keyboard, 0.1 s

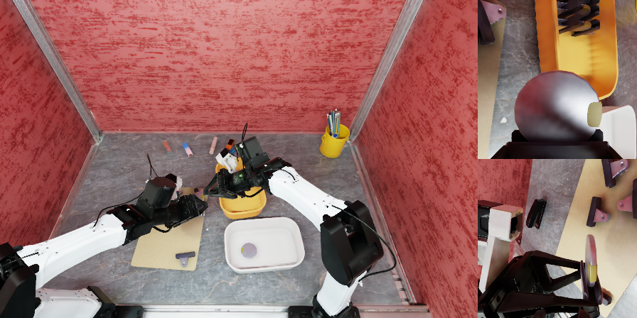R -81 683 432, -82 57 2, 56 80 24, 19. L -126 747 409, 56 68 48, 76 -65 4, 58. Camera 888, 0 77 63, 100 0 0

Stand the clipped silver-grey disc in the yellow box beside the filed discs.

R> a2 f2 x1 L> x41
